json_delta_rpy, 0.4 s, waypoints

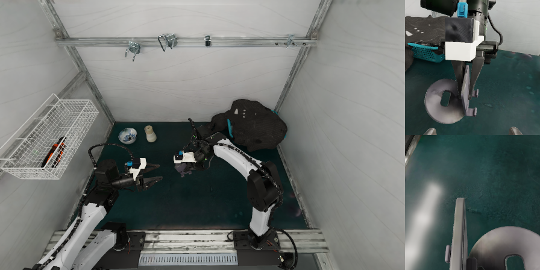R 266 19 178, -16 67 -73, 97 25 1, 10. L 212 126 248, 34 -93 -14, -94 -35 1, 58. Camera -129 -54 883, 65 -1 -76, -1 -100 0

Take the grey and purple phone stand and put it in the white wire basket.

{"right": {"position": {"x": -12.8, "y": 16.3, "z": 14.1}, "rotation": {"roll": 3.7, "pitch": 2.2, "yaw": 5.5}, "grip": 0.00}, "left": {"rotation": {"roll": 0.0, "pitch": 0.1, "yaw": -0.1}, "grip": 0.63}}
